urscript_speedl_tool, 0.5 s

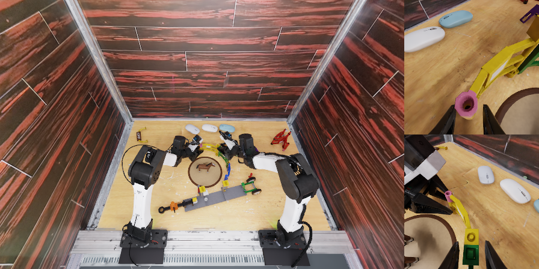R 109 806 547, -68 48 56, 64 1 77, 33. L -13 872 574, 70 50 51, 59 -1 -81, 30. Camera 911, 0 78 62, 100 0 0

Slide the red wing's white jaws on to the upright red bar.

speedl(in_tool([-0.003, -0.002, -0.003, 0.00, -0.01, 0.01]), a=5) # right
rq_move(165) # right
speedl(in_tool([-0.001, -0.001, -0.003, 0.00, 0.00, 0.00]), a=5) # left
rq_move(173) # left
